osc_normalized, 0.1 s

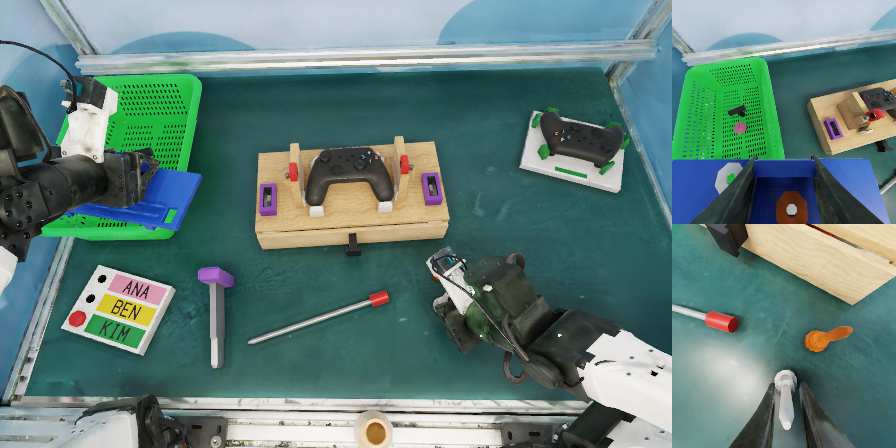R 209 -144 29, 46 33 -82, 59 -81 0, 24. L 343 317 246, 73 -14 -67, -19 -98 0, 52. Camera 2 6 708, 47 5 -88, 2 -100 -5

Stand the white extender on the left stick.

[0.000, 0.000, 0.000, 0.000, 0.000, 0.000, 0.63, 0.000, 0.000, 0.000, 0.000, 0.000, 0.000, -0.08]
